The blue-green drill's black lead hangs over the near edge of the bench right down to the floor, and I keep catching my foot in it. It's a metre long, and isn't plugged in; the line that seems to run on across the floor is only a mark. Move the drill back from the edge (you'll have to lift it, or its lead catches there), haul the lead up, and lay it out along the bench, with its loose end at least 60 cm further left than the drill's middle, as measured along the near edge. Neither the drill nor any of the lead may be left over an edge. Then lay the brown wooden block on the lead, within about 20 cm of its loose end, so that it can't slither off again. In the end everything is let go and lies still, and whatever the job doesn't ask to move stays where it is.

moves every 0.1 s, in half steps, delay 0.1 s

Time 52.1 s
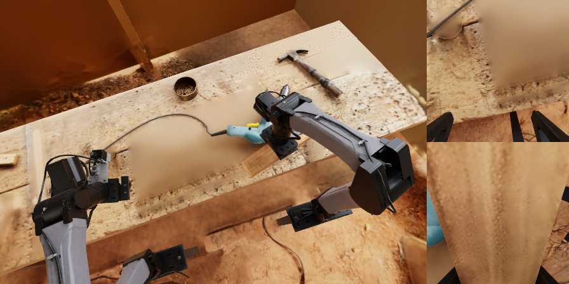C567 R531688314505600494556492418065 L406665284491591539600506507092

R328476467513486512490
R327474466511484514490
R332478463509484513490
R337480465507484512490
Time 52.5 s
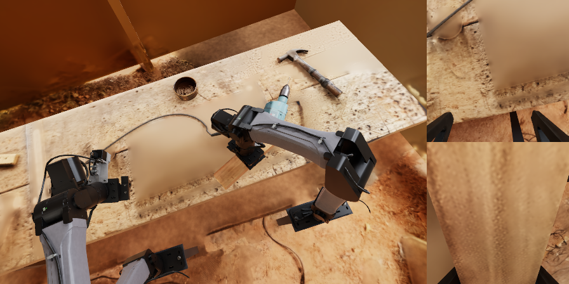C567 R504689308505600497568494427065 L406665284491591539600506507092

R349496468507486510490
R356508473505486510490
R370526481504490509490
R376536489504490509490
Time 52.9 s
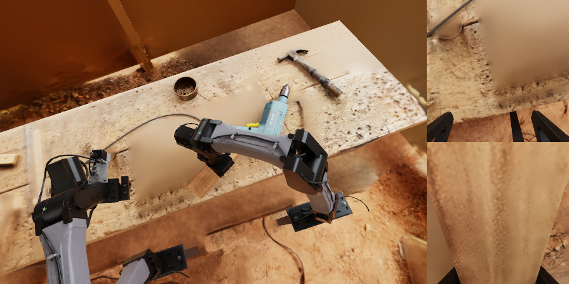C567 R481695304505600498576495435065 L406665284491591539600506507092

R397536495503494511490
R410534495505496512490
R433526493504498514490
R443522496506498516490
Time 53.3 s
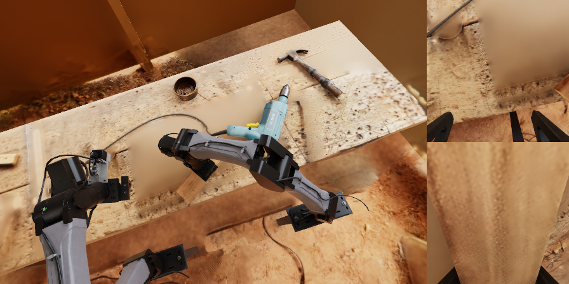C567 R470708303509600497578491438065 L406665284491591539600506507092

R451516498507500519490
R452516501506500521490
R456512500505500518490
R463510498504500516490
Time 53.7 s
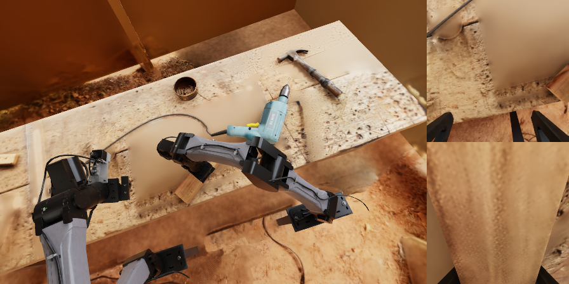C567 R468712304507600498578493438065 L406665284491591539600506507092

R468504497504500514490
R468502495504500514490
R468500495504500514490
R470500495504500514490
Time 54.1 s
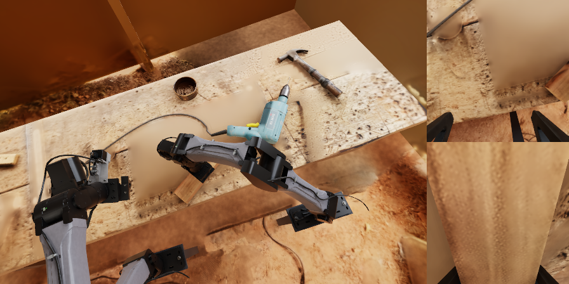C567 R468713304507600498578493438065 L406665284491591539600506507092

R470500495504500514490
R470500495504500514490
R470498495504500514490
R474500495505500512490
R474500495503502511490
R474498495503502511490
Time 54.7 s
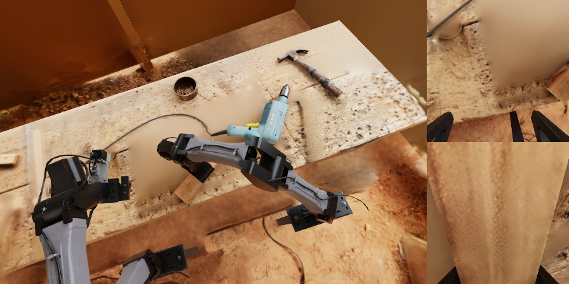C567 R468713304507600498578494438065 L406665284491591539600506507092

R474498495503500511490
R474498495503500511490
R474498495503500511490
R474498495503500511490
R474498495503502511490
R474498495503502511490
R474498495503500511490
R474498495503500511526
R474498495503502511526
R474498495503502511523
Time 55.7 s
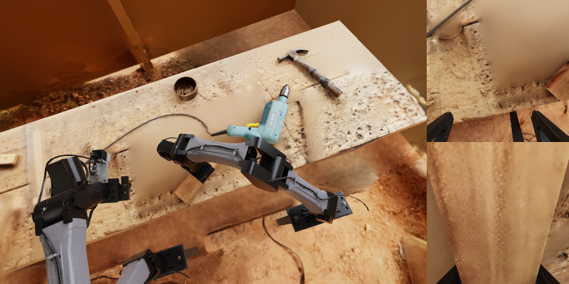C567 R465714304503600500579497438089 L406665284491591539600506507092

R488492499
R501492504
R507492506
R509482505
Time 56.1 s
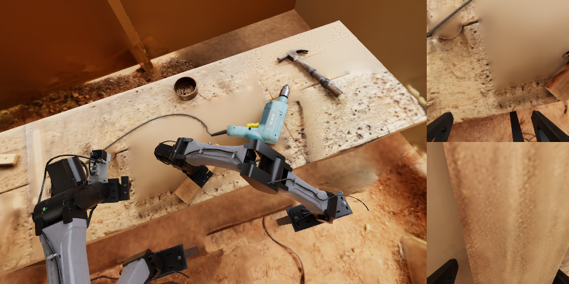C567 R463714303500600501579500438089 L406665284491591539600506507092

R512472501
R516446501 L510504503500504500500
R523418500 L519510506500508500500
R541386504500498500500 L546526513498518499500
R554360509503494503500 L567540520496524499500
R583358516507490506500 L590558526494532498500
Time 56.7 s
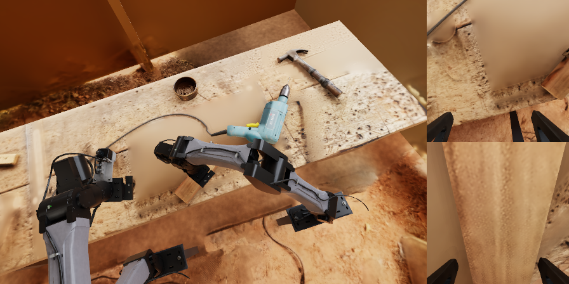C567 R465705302500600501579500438089 L413667286496592538600506497092

R612378522509484505500 L599564533495534496500
R648408527512480501500 L601568538497534497500
R657426533516474501500 L602568542497534497500
R653432540522470504500 L602566544499534498500
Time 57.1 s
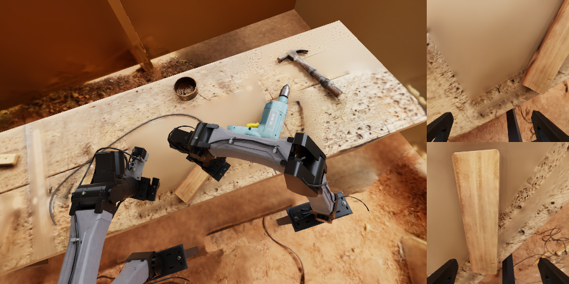C567 R486689303497600502582504443089 L432677289506595532596503473092

R642428550526466510500 L603564547499534498500
R637430559529462506500 L606566545499536498500
R637434565530458503500 L608568544499536496500
R641440573533454495500 L603562540499534496500
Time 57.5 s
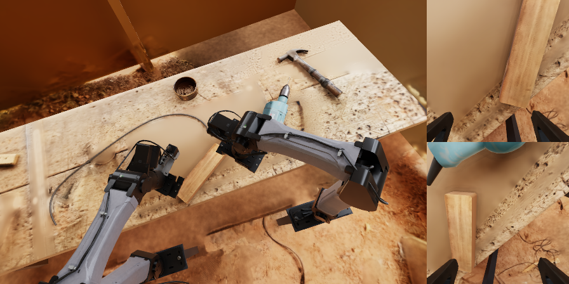C567 R508678310490599512587514453089 L449687294512596525588502452092

R650444573533450487500 L595554538502532494500
R654444572533446480500 L573536534504524493500
R656446566530444477500 L559518534507518492500
R661448562528442475500 L537500530509512492500
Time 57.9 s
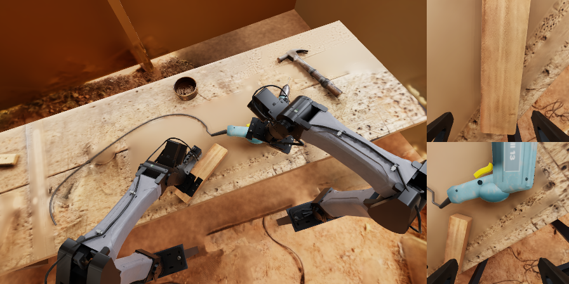C567 R531668323488596526594520470089 L460696297514597520580500441092

R660450557529440473500 L526494524509508492500
R640454547524440476500 L518494516506506493500
R614458537521440479500 L516496511504504493500
R573464528515448486500 L516496511504504493500
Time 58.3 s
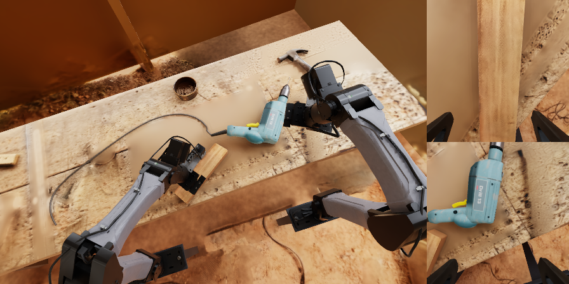C567 R557662332494594534599510488089 L461696298515597521579501439092

R545462524515454490500 L516496511504504493500
R516464517514466496500 L512498510504504495500
R502468513511476497500 L508498507
R497474510509484498500 L505500504
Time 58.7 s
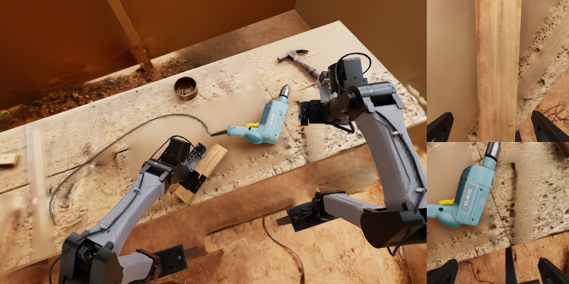C567 R563661334493593536600507503089 L463696300518596522578500438092

R497474510508488500500
R500474508508492500500
R500474508508494500500
R502480509508496500500
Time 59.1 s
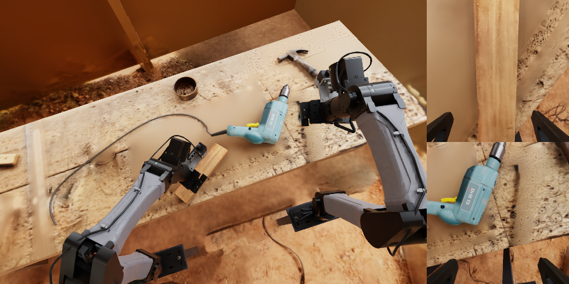C567 R563659335491592537600507507089 L463695300519596523578499438092

R501490504
R502496501
R500496500
R500496500
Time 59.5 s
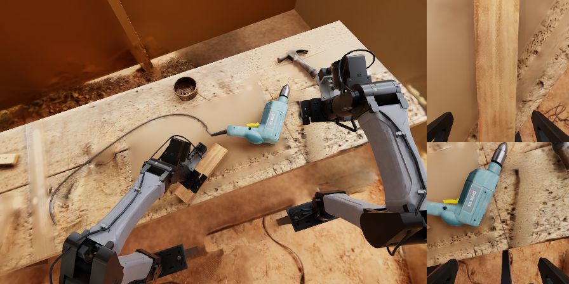C567 R563658335491592538599506508089 L463695300519596523578499438092

R500496500
R500496500
R500496500
hold
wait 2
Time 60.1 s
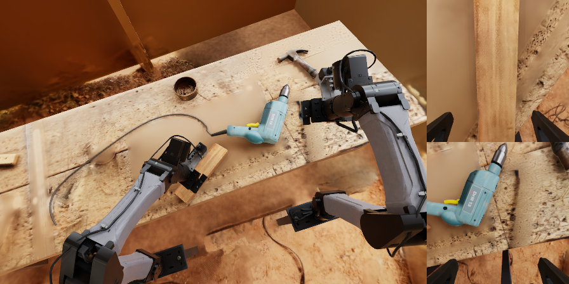C567 R563658335491592539599506508089 L463696300519596523578499438092

hold
L500506500
L501510502
L506526508
L509540511
L511552514
L509556511
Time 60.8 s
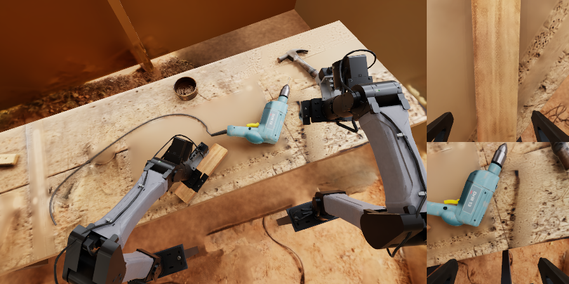C567 R563658335491592539599506508089 L465699302519596523578499437092

L505556506
L502542501
L500536500
L501532498
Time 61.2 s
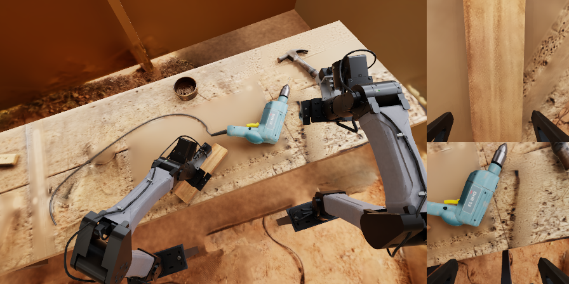C567 R563658335491592539599506508089 L467705304520595523577500436092

L497536495
L496538493496496501500
L496536493496496501500
L496534493496496501500
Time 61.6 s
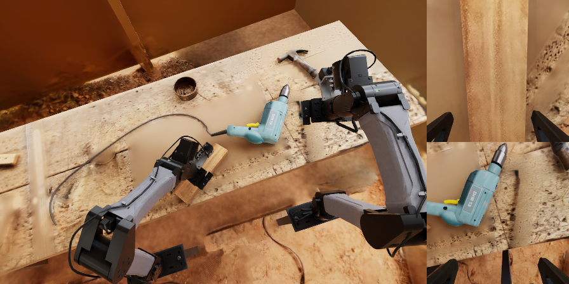C567 R563658335491592539599506508089 L468708305520595524577500436092

L496534491496494501500
L495528488496494501500
L494524486496496501500
L492520485495496503500
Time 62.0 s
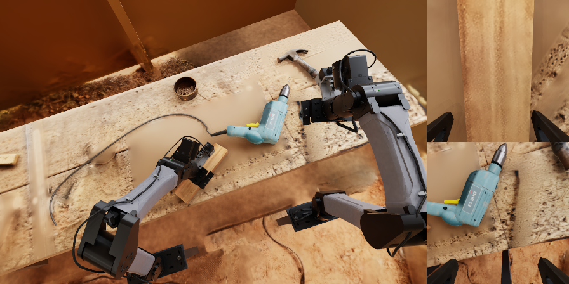C567 R563658335491592539599506508089 L468710306520595524577500436092

L492520483495496503500
L490520483495496503500
L490518483495496503500
L492516485495496503500
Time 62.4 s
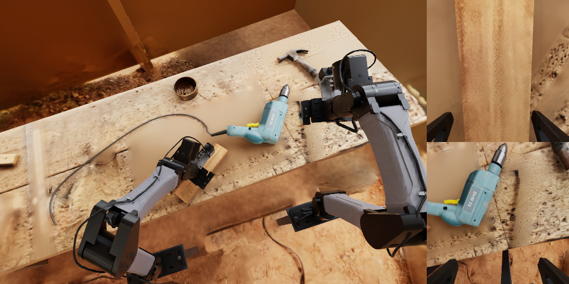C567 R563658335491592539599506508089 L468711305520595523577499437092

L494508492
L497504497
L496502499
hold
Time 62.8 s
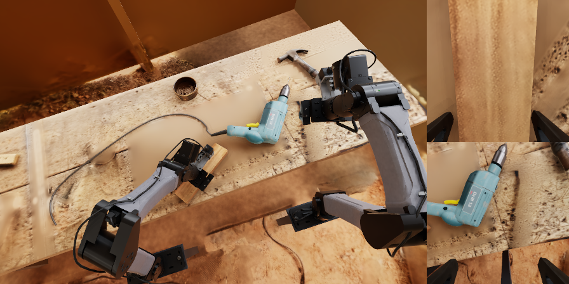C567 R563658335491592539599506508089 L467712304519596522578498438092

hold
hold
L500500500500500500460
L498500499500500500460
L498500499500500500460
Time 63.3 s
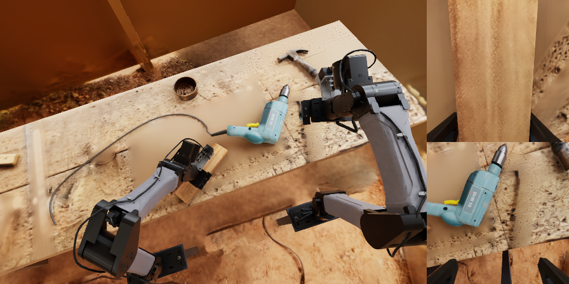C567 R563658335491592539599506508089 L468712304520596522578498437064

L498500501500500500460
L498500499500500500460
L498500499500500500460
hold
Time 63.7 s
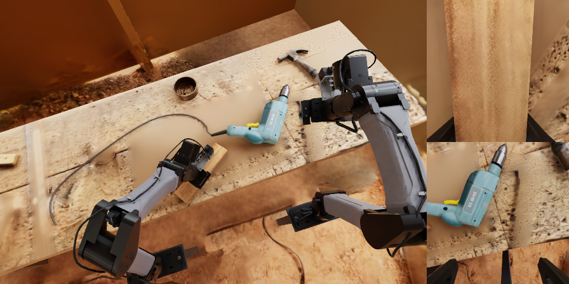C567 R563658335491592539599507508089 L468712304520596522578498437064

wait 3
L498492499
L496484499
L488462497
L483438495500498500490
L462422493502490501490
L442408493504484501490
L423414500509474498490
L417426505511468497490
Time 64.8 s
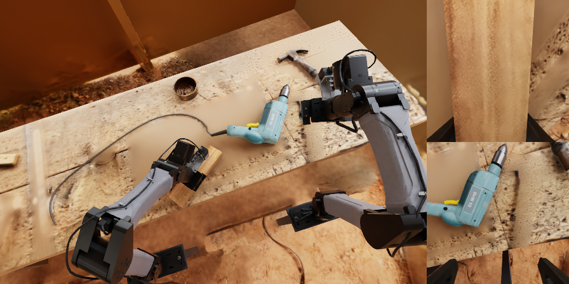C567 R563658335491592539599507508089 L460707301516597519582497443064

L423444500511470497490
L419460491507468498490
L418464489507466498490
L423462494509466498490
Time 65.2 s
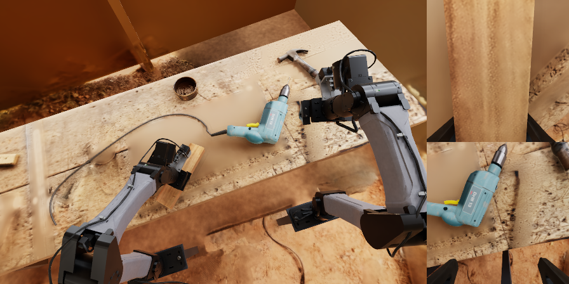C567 R563658335491592539599507508089 L446705299512597521591498458064

L421458498511466497490
L419458499513466498490
L423462498511468499490
L422464496511466499490
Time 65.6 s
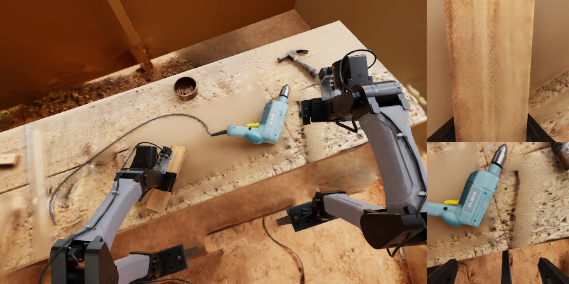C567 R563658335491592539599507508089 L432704297507597523597499476064

L420464497511466499490
L418464495513466500490
L416462496512464501490
L416462496512466501490
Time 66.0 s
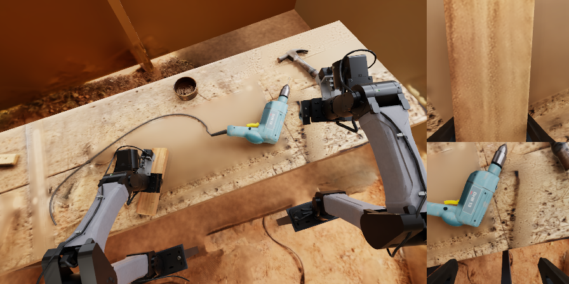C567 R563658335491592539599507508089 L419704295503597524600499494064

L421462500512468501490
L417462499512466501490
L415462498512466503490
L418462501512468503490
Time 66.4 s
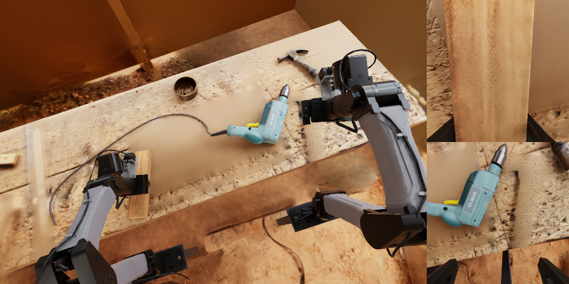C567 R563658335491592539599507508089 L406704292498597524599499512064

L413462504512468503490
L408462509512466503490
L405462512511466505490
L402462513511466505490
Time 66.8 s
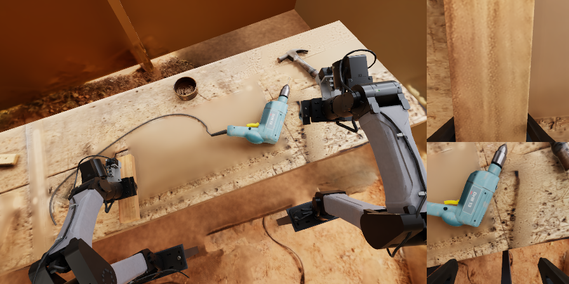C567 R563658335491592539599507508089 L393704288494597523595499530064

L400462513511466505490
L405462512510468507490
L401462511510466507490
L399462510510464507490
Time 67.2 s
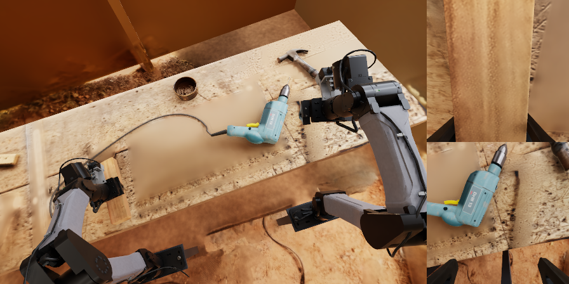C567 R563658335491592539599507508089 L381704286491597522589498546064

L397462510510464507490
L394462507510462509490
L393462504510462509490
L399462504508464509490
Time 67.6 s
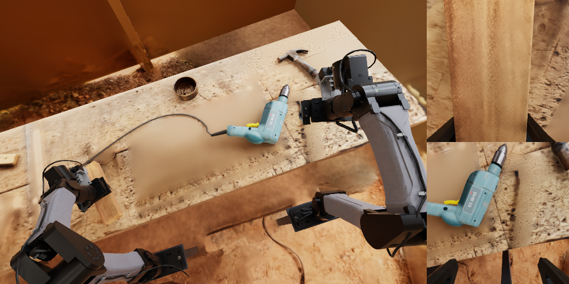C567 R563658335491592539599507508089 L368704285486597520579498562064

L395462503508464509490
L394462500506464508490
L398462499506464508490
L397462495505462510490
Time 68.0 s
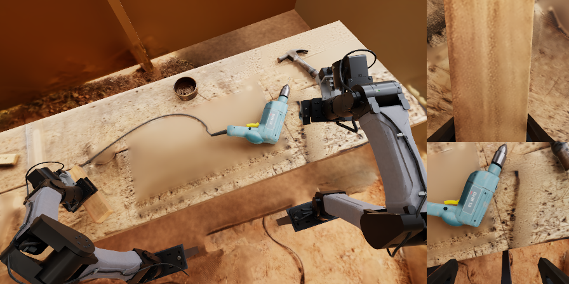C567 R563658335491592539599507508089 L353704284482597518567499574064

L396462493505462510490
L396464491504462507490
L393464489504460507490
L391462487504460509490
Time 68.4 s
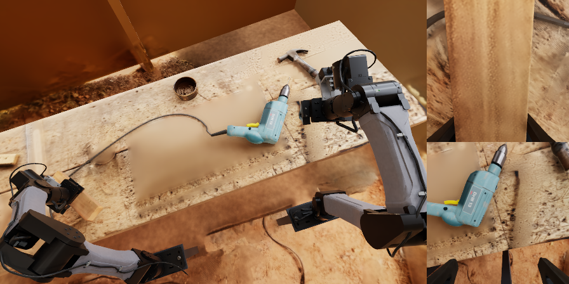C567 R563658335491592539599507508089 L340704282479597514552499585064

L401462488504462509490
L400464485502462509490
L400466485502460507490
L413466485502466507490
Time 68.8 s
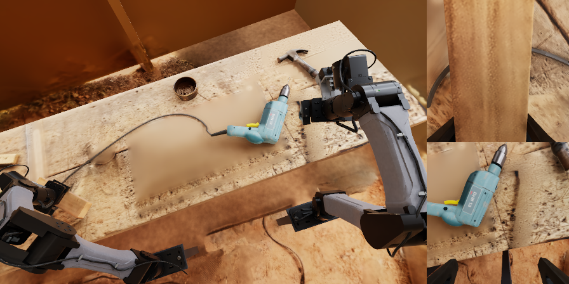C567 R563658335491592539599507508089 L326704280476597510537500593064

L425476484502470507490
L440482483500474506490
L453480490500480506490
L462486493502486509490
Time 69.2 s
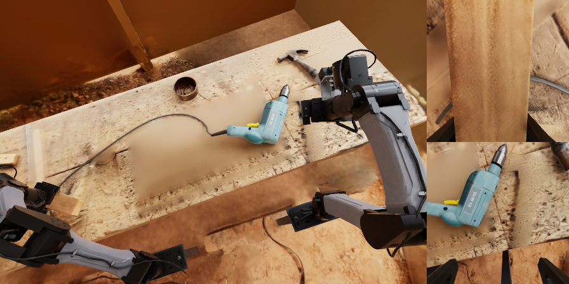C567 R563658335491592539599507508089 L318707278476597506525500597064

L470486495502490509490
L472486496501492511490
L472486496501494511490
L472490496503494511490
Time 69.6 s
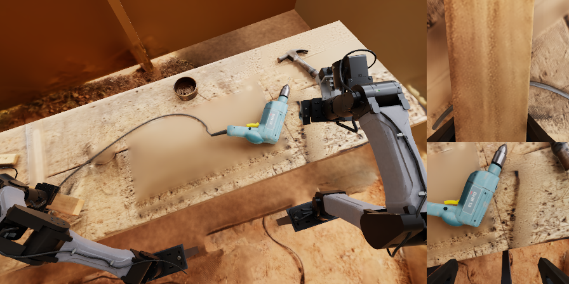C567 R563658335491592539599507508089 L318709278477597506523500597064

L472494496503494511490
L472498496503494511490
L474498497501496511490
L474502497502496509490
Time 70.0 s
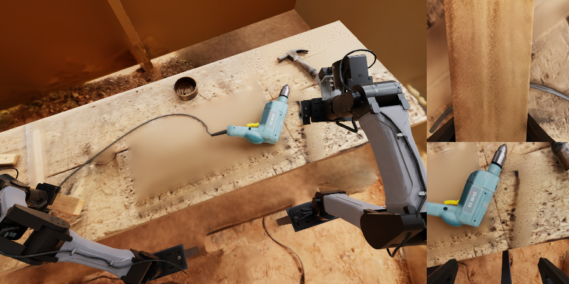C567 R563658335491592539599507508089 L318710278476597506523500597064

L474504495502496509490
L476504495502496509490
L476504495502496509490
L476504495500496508490
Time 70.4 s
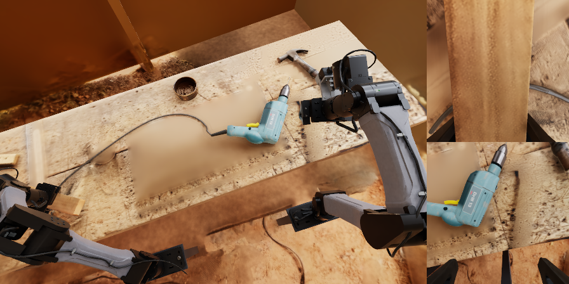C567 R563658335491592539599507508089 L317710278475597506523500597064

L478504496500496508490
L479504494500496508490
L479504494500496508490
L479504494500496506490
L481504494500496506490
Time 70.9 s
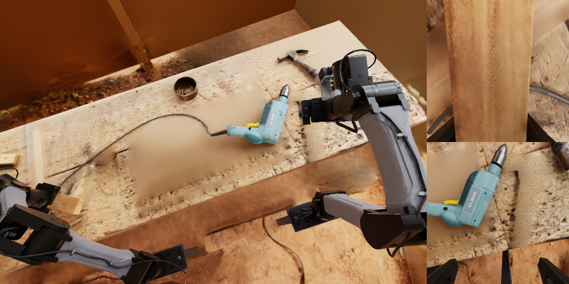C567 R563658335491592539599507508089 L317710278474596506523500597064

L481504494500496506490
L481502494500496506490
L483502495500496506490
L485502494
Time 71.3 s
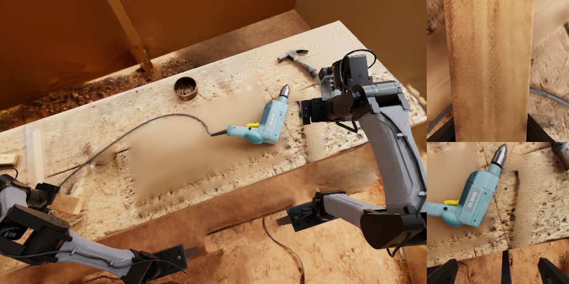C567 R563658335491592539599507508089 L316710279473596507523499597064

L490502493
L494502492
L496502493
L498502493
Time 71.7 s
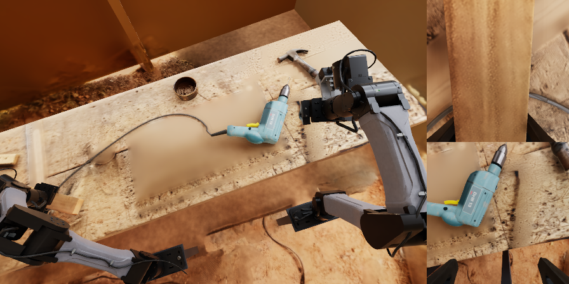C567 R563658335491592539599507508089 L315710279471596508522499598064

L500502494
L500502494
L500502494
L502502494
L502502494
L502502494
L502500494
L502502494
L502502494
L502502494499498498525
L502502494499500498525
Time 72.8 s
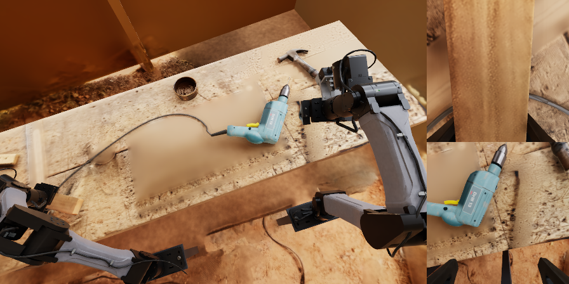C567 R563658335491592539599507508089 L314710278471595507522499598066

L501500496499500498522
L510492515503504497500
L513490520503506497500
L513490518503506497500
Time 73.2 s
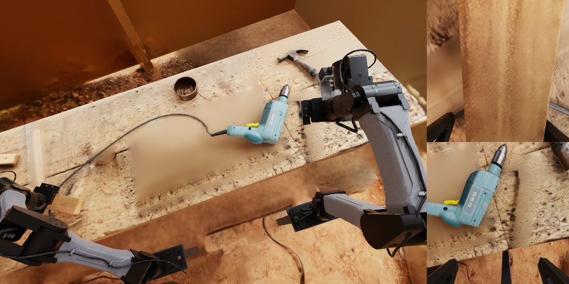C567 R563658335491592539599507508089 L313711275470595504519502598089

L516482517503504497500
L516472515503504497500
L520448510
L527424508
L540388505504504499500
L549354502506504502500
L538362505508504507500
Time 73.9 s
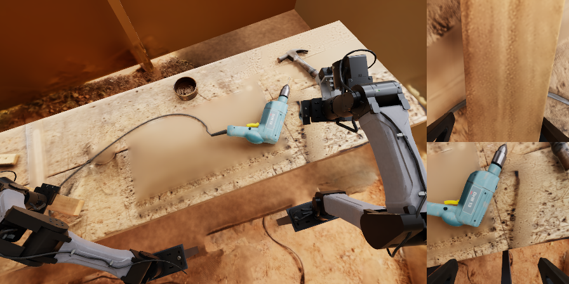C567 R563658335491592539599507508089 L317707274475597502519503598089

L543352504508502509500
L556356502507502506500
L565362498506502502500
L566362496505504504500
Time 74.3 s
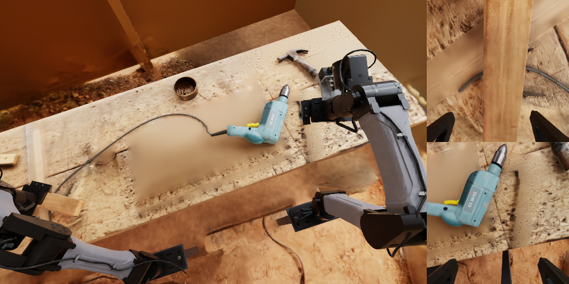C567 R563658335491592539599507508089 L322690273473596503519502598089

L553382497507504504500
L544406498505502504500
L534434504
L525450507506502502500
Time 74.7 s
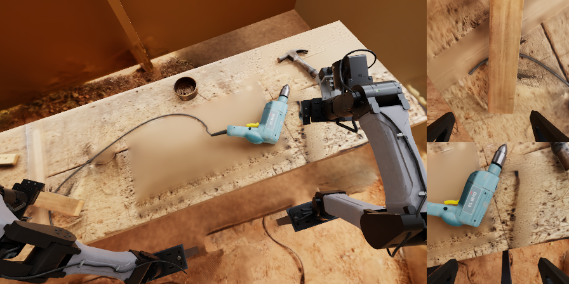C567 R563658335491592539599507508089 L327679271472596503519502598089

L521456508505504504500
L516454511507504506500
L513454512508504507500
L511454512508504507500
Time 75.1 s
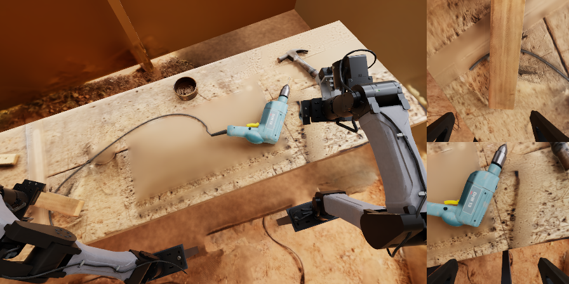C567 R563658335491592539599507508089 L328679271474597502519503598089

L509456511508504507500
L507466510507502506500
L506484508
L505502506
